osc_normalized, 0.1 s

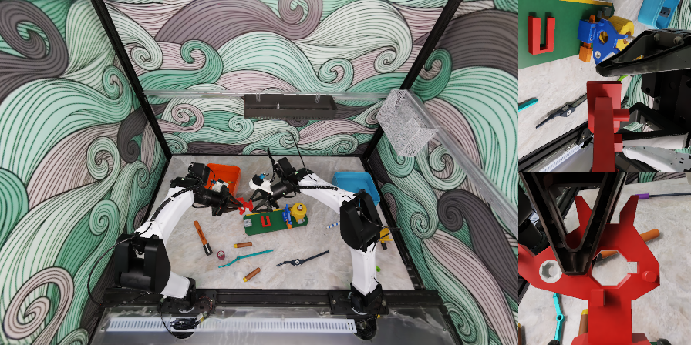R 300 76 176, -31 85 -42, 94 23 -24, 58. L 278 126 206, 7 -83 -55, 32 -50 80, 8. Camera -135 54 887, 65 0 -76, 1 -100 1

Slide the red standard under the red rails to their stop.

[0.013, -0.032, 0.014, -0.003, 0.002, -0.002, -0.23, 0.000, 0.000, 0.000, 0.000, 0.000, 0.000, 1.00]
